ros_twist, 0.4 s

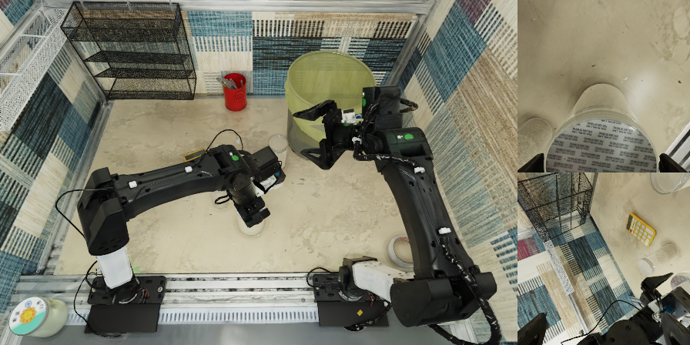R 288 -156 328, 46 75 -48, -47 -26 -84, 94. L 195 -29 125, 7 -13 -99, -87 -49 0, 94. Camera -129 -45 842, 52 -1 -85, -1 -100 1

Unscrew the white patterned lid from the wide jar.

right_twist: {linear: {x: 0.000, y: 0.000, z: 0.000}, angular: {x: 0.00, y: 0.00, z: 0.00}}
right_gripper: {position: 0.094}
left_twist: {linear: {x: 0.001, y: 0.000, z: -0.001}, angular: {x: 0.01, y: 0.00, z: 0.00}}
left_gripper: {position: 0.045}
